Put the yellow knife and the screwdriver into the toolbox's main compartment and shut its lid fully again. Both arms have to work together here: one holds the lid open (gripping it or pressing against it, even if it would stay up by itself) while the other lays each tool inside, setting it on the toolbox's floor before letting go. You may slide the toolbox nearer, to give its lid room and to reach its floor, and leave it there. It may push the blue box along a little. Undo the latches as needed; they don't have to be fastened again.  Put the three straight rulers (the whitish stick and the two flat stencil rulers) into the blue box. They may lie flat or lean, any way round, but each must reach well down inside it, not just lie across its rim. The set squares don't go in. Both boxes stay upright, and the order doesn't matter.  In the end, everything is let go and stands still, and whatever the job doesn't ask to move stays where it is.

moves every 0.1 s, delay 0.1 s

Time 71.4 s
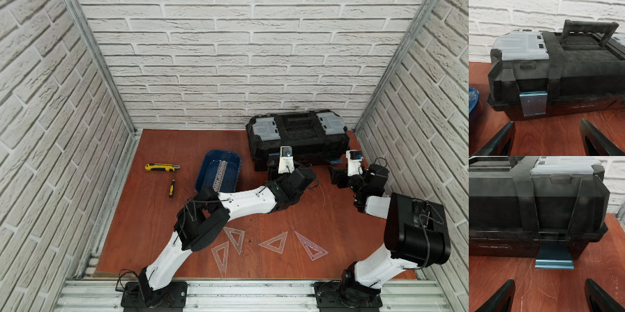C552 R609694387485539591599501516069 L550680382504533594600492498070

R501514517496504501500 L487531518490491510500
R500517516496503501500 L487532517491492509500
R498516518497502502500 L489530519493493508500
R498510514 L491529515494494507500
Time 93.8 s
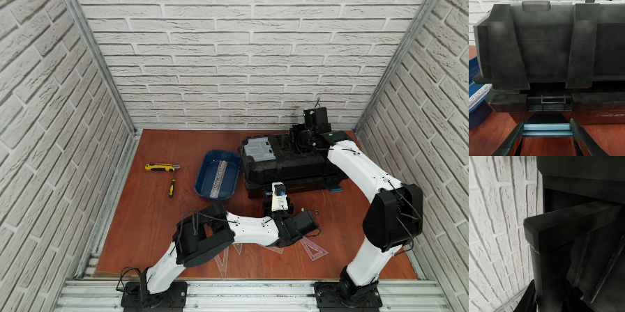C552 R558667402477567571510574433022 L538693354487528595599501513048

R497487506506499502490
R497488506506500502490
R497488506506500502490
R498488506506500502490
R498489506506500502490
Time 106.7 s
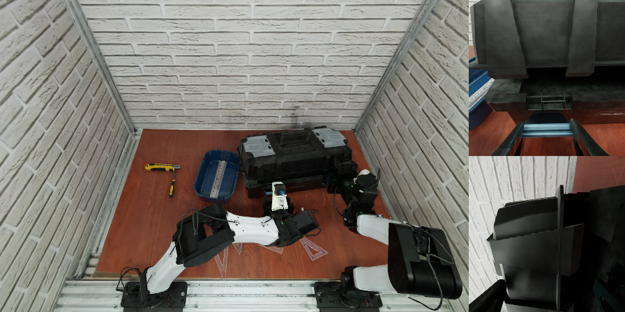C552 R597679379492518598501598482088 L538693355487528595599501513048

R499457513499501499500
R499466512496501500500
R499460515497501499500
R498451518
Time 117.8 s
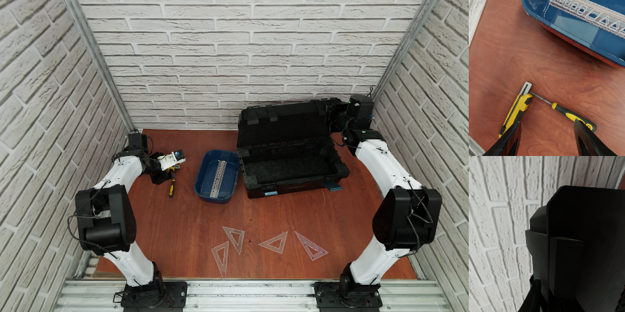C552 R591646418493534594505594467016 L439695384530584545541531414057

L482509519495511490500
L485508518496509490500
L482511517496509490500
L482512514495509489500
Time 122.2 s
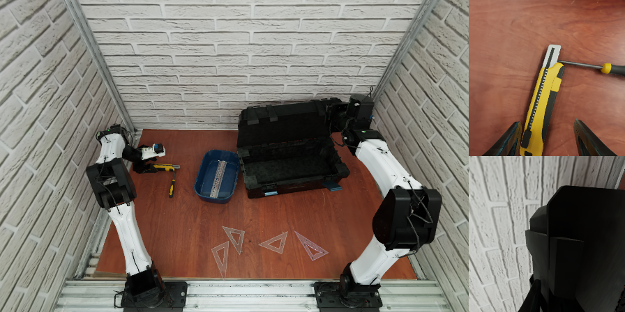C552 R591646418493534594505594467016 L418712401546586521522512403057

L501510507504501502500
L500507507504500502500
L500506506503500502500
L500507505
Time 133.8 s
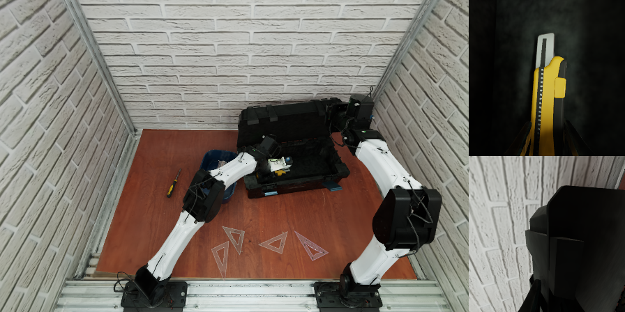C552 R591646418493534594505594467016 L544718394537587531521525405033

L506497522509496497490
L505499521508496498490
L504502521507496498490
L503504520507496499490
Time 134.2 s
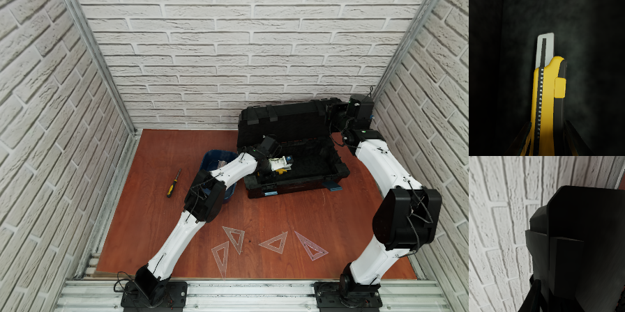C552 R591646418493534594505594467016 L546719396539586533521527406033

L502504518506496499490
L501504516506496500490
L500504515506496500490
L500504515505496500490
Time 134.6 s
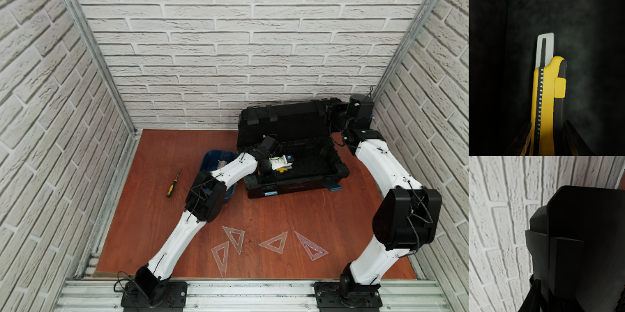C552 R591646418493534594505594467016 L546719397540585534522528406033

L500504514505496500490
L499504514505496500490
L498505512504497501490
L497505508503497501490
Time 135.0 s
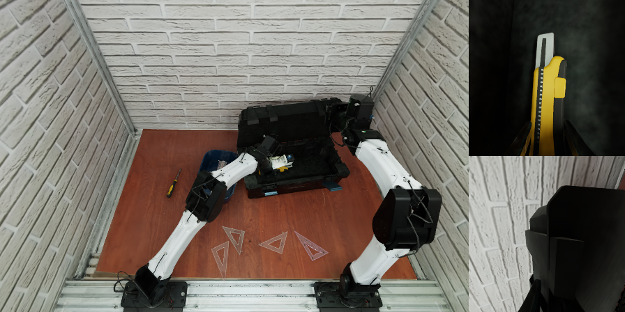C552 R591646418493534594505594467016 L547719399541584537523530407033

L497505505
L496505501
L497505499
L497505498
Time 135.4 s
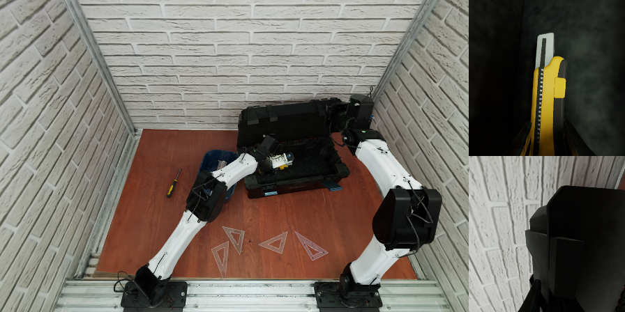C552 R591646418493534594505594467016 L547719401540582540524533409033

L497505497
L497505497
L497505497
L497505497
L497505496
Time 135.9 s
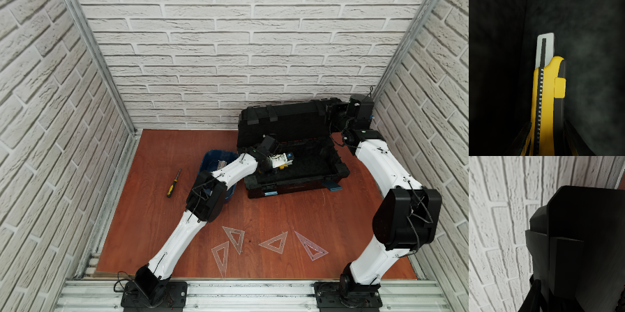C552 R591646418493534594505594467016 L547718402540582541525533409033

L497505496
L497505496498501502514
L497505496498501502509
L497505496498501502508
L499506493497501502500
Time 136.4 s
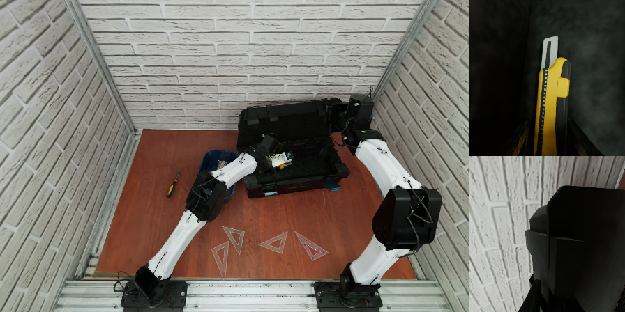C552 R591646418493534594505594467016 L547718403540581542526534410042

L499506493497501502500
L499506494497501502500
L499506494497501502500
L499505494498501502500
L497494492
L495483491499501501500
L492462487500500500500
L491441483
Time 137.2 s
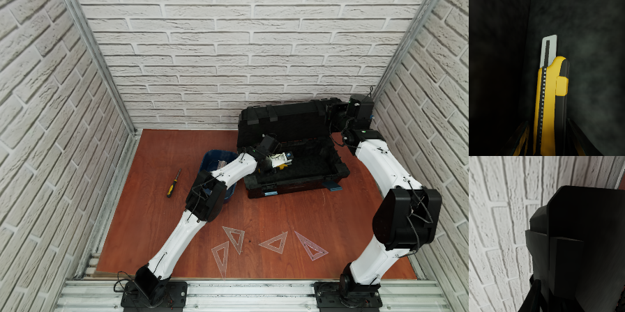C552 R591646418493534594505594467016 L546718402540582541525533409041

L493420485504500497500
L501421496508500493500
L510423505511501489500
L517430512514501487500
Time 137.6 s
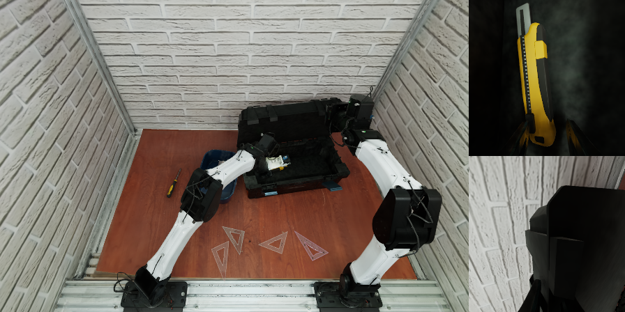C552 R591646418493534594505594467016 L539715394531589532523526406041

L516417509514501487500
L516419510514501487500
L517419512515501486500
L521420516517501485500
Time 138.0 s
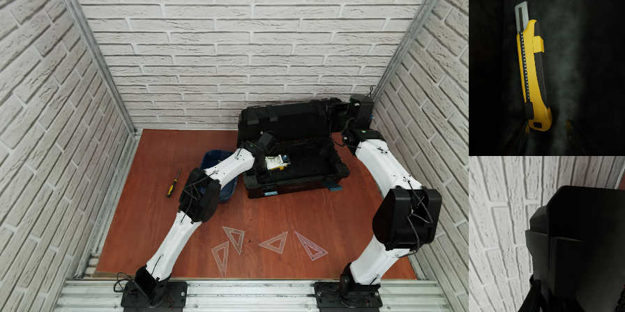C552 R591646418493534594505594467016 L537712392530591530522524406041

L522424517517500484500
L522428517517500485500
L522429517516501485500
L521433517516500485500
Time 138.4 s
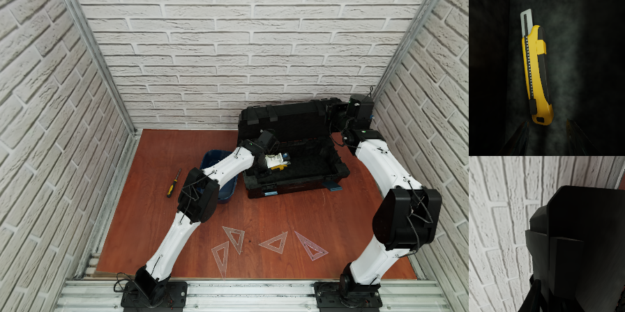C552 R591646418493534594505594467016 L538708392531590532523526406041

L516422511515500486500
L508418503512500489500
L491429496507497492500
L475446490503494494500
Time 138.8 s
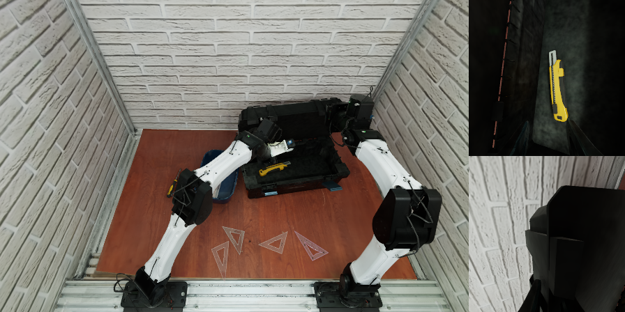C552 R591646418493534594505594467016 L541686394541580543526535410041

L460477487498490497500
L453500489495488498500
L454512499495486498500
L455514504496485497500
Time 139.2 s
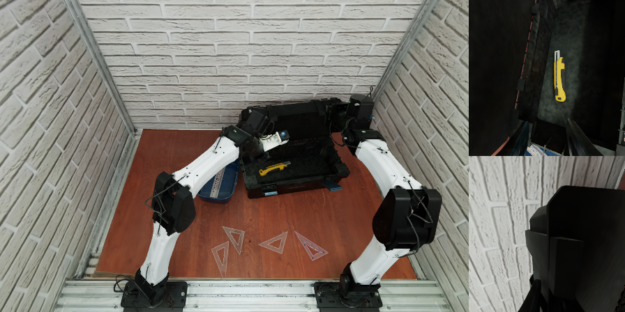C552 R591646418493534594505594467016 L531673387541579546533534412041

L457509504498486496500
L456504501499486495500
L456500501500486494500
L456499502500486494500
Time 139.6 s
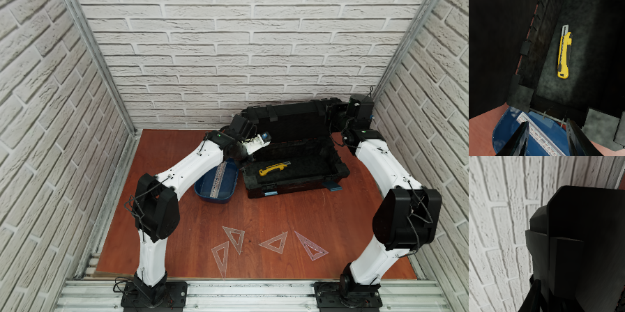C552 R591646418493534594505594467016 L516676385536581547545529416041

L456502502499486495500
L457505500498486495500
L456508498497487495500
L456508497497487495500
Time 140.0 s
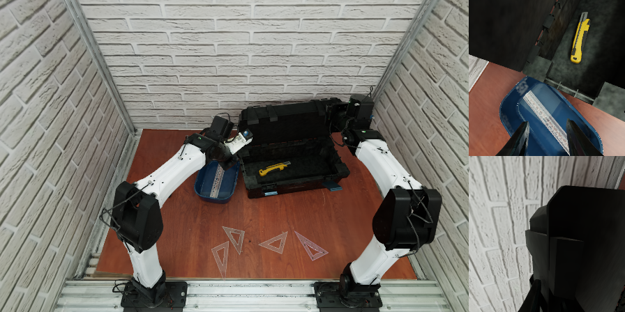C552 R591646418493534594505594467016 L501674384532580551558526423041

L456507497497487495500
L457507497497487495500
L458508496497488495500
L457509495497488495500
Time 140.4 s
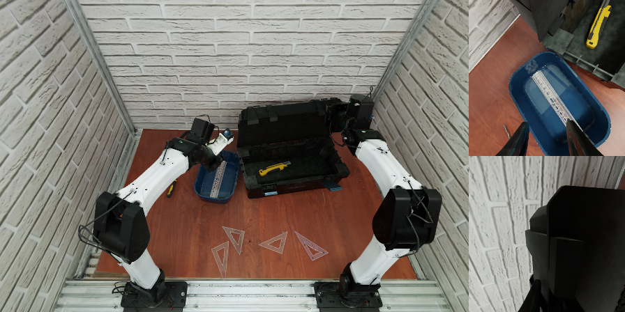C552 R591646418493534594505594467016 L486674381527581553569522431041

L457511494497488495500
L457511494496488495500
L458516495496488495500
L459520495496488495500
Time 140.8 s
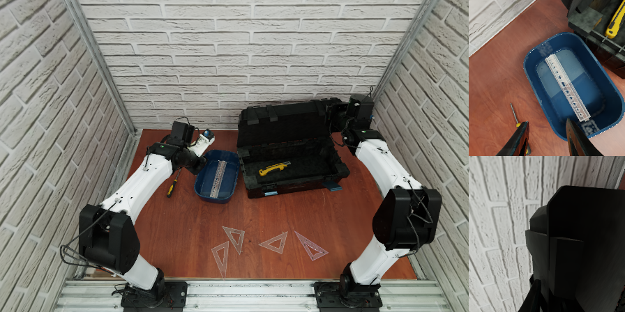C552 R591646418493534594505594467016 L471674379522581554578518441041

L460525493496488495500
L463530494497488495500
L466532496498488495500
L467534498499488495500
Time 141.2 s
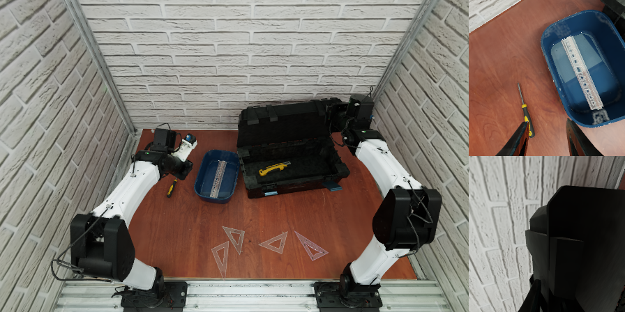C552 R591646418493534594505594467016 L458681376517583553586513452041

L470536499500488495500
L472538500501488495500
L475536501502489495500
L483526504502492496500
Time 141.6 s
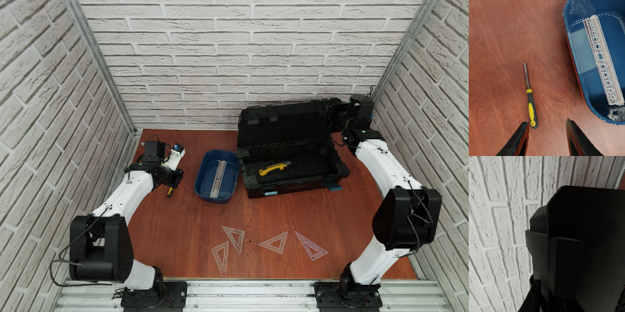C552 R591646418493534594505594467016 L448692373513584552592509463041

L485522506503493497500
L487521506503494497500
L487526502501494497500
L488526500499494497500
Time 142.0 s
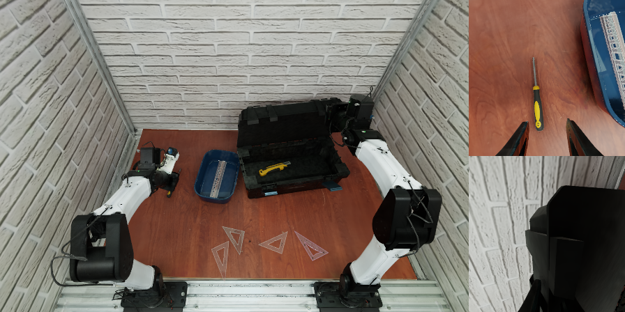C552 R591646418493534594505594467016 L443696373511582556595508470041

L490524501499495497500
L491523501499496497500
L492525500498497498500
L492525499497497498500
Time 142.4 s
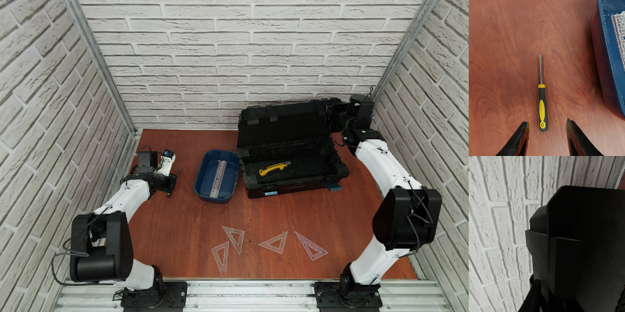C552 R591646418493534594505594467016 L440699373509581557596507474041

L493525499497497498500
L492525498497497498500
L494523497497497498500
L496520497497498498500
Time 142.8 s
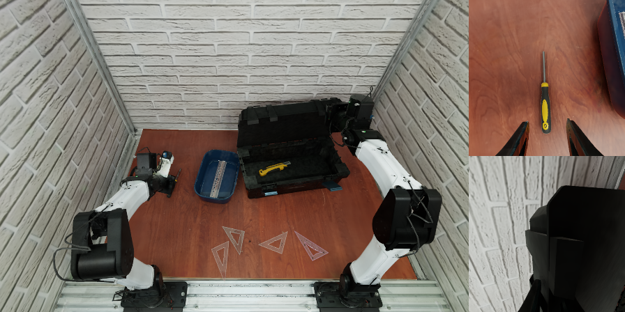C552 R591646418493534594505594467016 L439701373508582557597507476041

L497518498498499498500
L497518498498499498500
L498518498497499498500
L498518497497499498500
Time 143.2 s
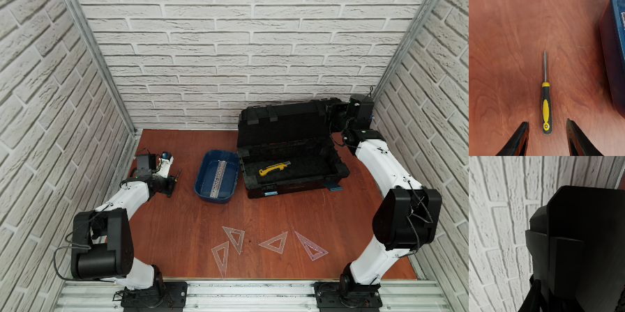C552 R591646418493534594505594467016 L438702373508581558597507477041

L498515497497499499500
L499509498
L500502501
hold
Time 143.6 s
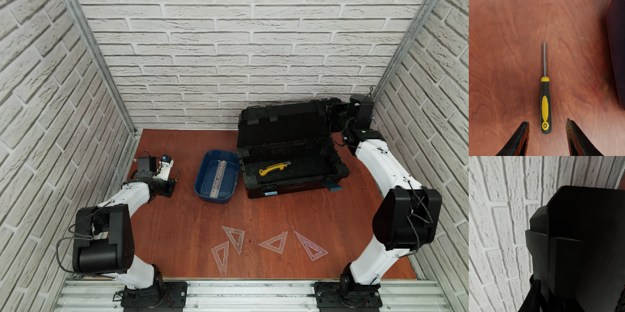C552 R591646418493534594505594467016 L438706372509583555597505478041

hold
hold
hold
L500507502
L499514505
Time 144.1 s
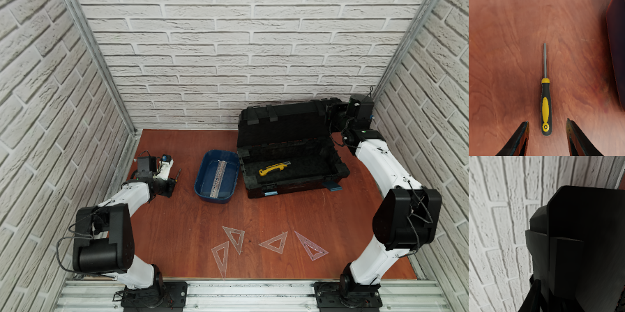C552 R591646418493534594505594467016 L438706373509583556597505478041

L499522507
L499524506
L500520506501499500500
L500513506
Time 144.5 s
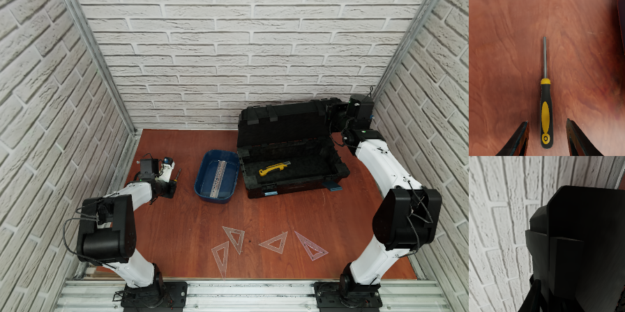C552 R591646418493534594505594467016 L438713374509584554597504478041

L500508507
L499507506
L500509504
L500510502
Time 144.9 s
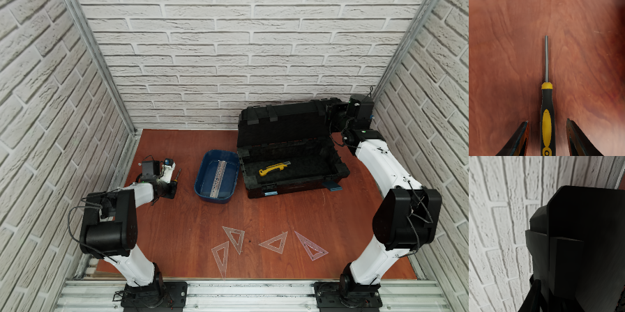C552 R591646418493534594505594467016 L437716376509583555598504479041

L501510501
L500509501
L500507501
L500505500
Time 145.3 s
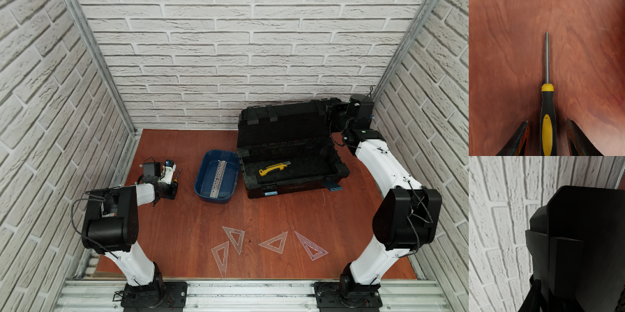C552 R591646418493534594505594467016 L437719377509583556598504479041

L500503500
L500502499
L500502498
L500502498
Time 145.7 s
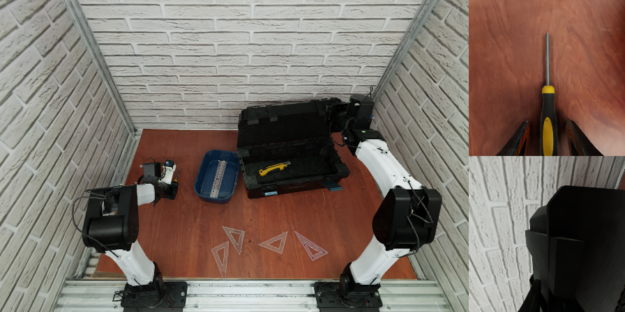C552 R591646418493534594505594467016 L437719377508582556598504479041

L500503498
L500502498
L500502499
hold
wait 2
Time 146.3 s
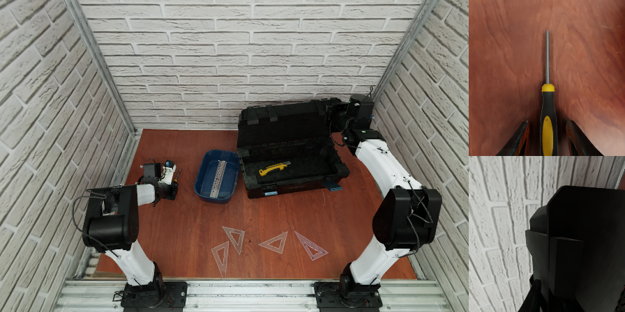C552 R591646418493534594505594467016 L437720377508583556598504479041

hold
hold
L500500500500500500460
L500500500500500500460
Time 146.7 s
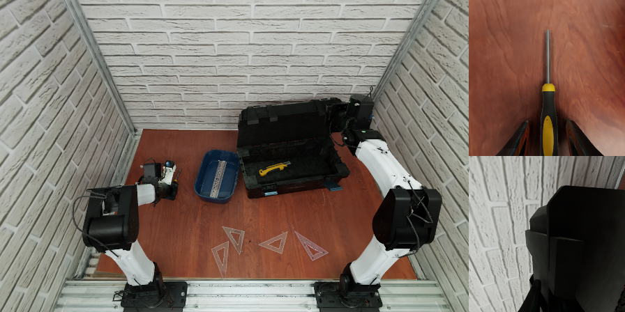C552 R591646418493534594505594467016 L437720377508583556598505479030

L500500500500500500482
L500500500500500500486
L500500500500500500486
L500500500500500500486
L500493500
L500485500
L500470500
L500456500
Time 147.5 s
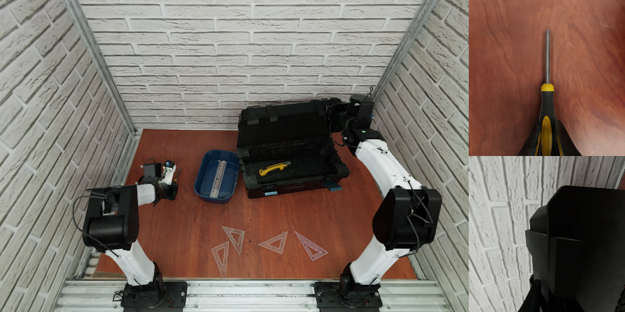C552 R591646418493534594505594467016 L437720376508583555598504479016

L499442498
L499435496
L498437487
L497440479
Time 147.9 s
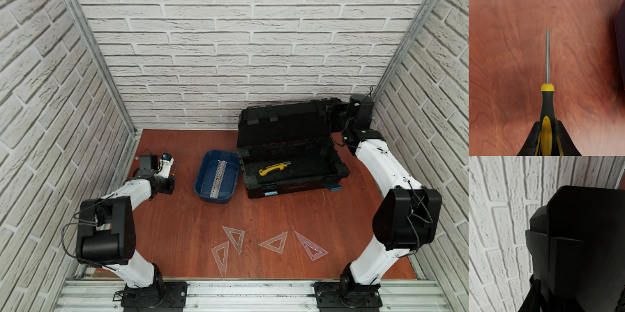C552 R591646418493534594505594467016 L437705376508582556598505479016

L497459482
L498475487
L498488493
L498491496
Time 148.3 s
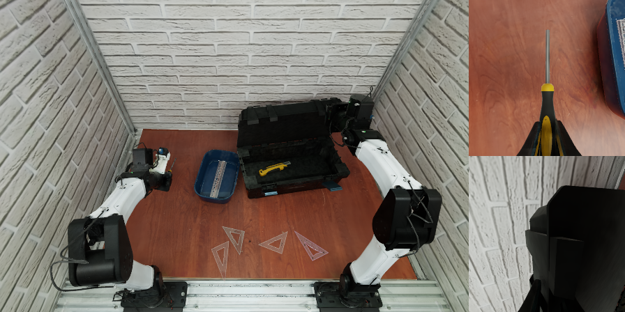C552 R591646418493534594505594467016 L438695372508583555598505479016

L498488500
L497487502
L498487503503501500490
L499488503504501500490
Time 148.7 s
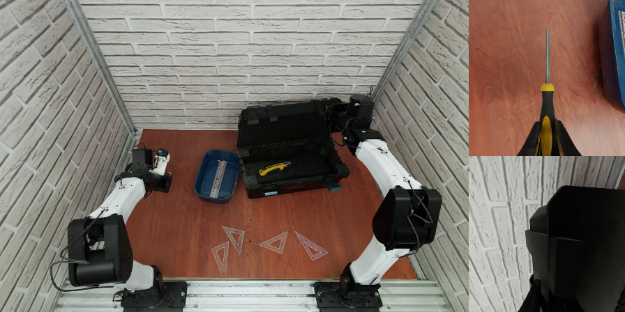C552 R591646418493534594505594467016 L437696371507584553598504480016

L501491502503501500490
L501495501
hold
hold
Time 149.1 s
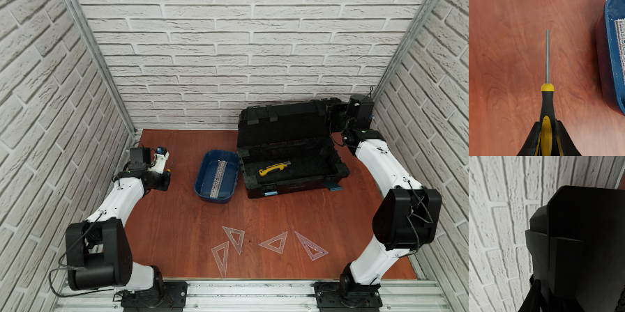C552 R591646418493534594505594467016 L437693371508583556598505479016

hold
L511499502500504500490
L522498503499508501490
L534497505499512501490
L544497505499516502490
L544501504497516502490
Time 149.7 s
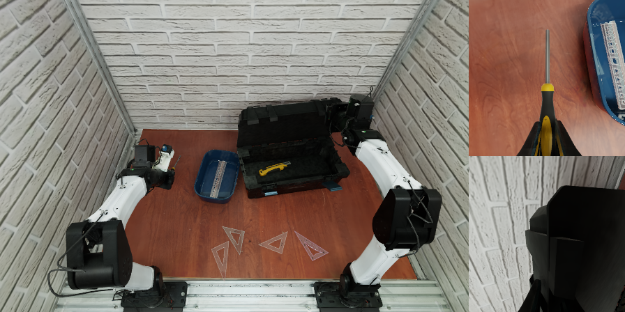C552 R591646418493534594505594467016 L443690373512582556596506471016

L544505503496517503490
L544507503495517503490
L544507503495516503490
L544506503496516503490
